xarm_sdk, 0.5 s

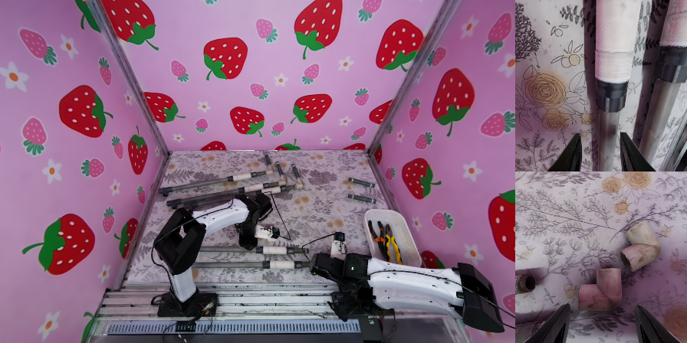R 137 -217 44, 56 -10 -82, -19 -98 -1, 63. L 202 92 44, -13 1 -99, -99 2 13, 36. Camera -133 45 894, 64 1 -77, -1 -100 -2
right.set_servo_cartesian([137.1, -216.9, 44.2, -179.0, -34.4, -11.4])
right.set_gripper_position(572)
left.set_servo_cartesian([202.3, 92.2, 44.1, 172.3, 0.5, -91.0])
left.set_gripper_position(326)

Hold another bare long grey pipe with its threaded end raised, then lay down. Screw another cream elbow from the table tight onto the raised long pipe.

right.set_servo_cartesian([137.0, -217.0, 44.2, -179.0, -34.4, -11.4])
right.set_gripper_position(584)
left.set_servo_cartesian([196.7, 93.4, 45.7, 170.8, 0.4, -91.5])
left.set_gripper_position(330)
